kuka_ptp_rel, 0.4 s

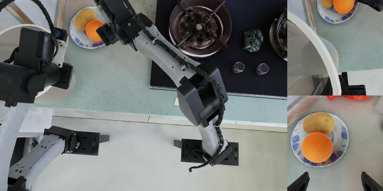R joints 43 126 106 -34 0 -1, 418 128 110, 44 41 -80, 69 -72 1, 87. L joints -9 61 67 -75 -8 3, 218 246 208, 37 8 -93, -16 -98 -15, 12. Camera 49 -9 816, 18 1 -98, 7 -100 0

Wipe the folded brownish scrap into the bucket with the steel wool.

R: PTP_REL {A1 -3.89, A2 -5.79, A3 -7.22, A4 -0.33, A5 -0.16, A6 -0.56}
R: GRIP(87.7)
L: PTP_REL {A1 -14.58, A2 -0.51, A3 -0.24, A4 -1.34, A5 -2.88, A6 -6.81}
L: GRIP(0.0)
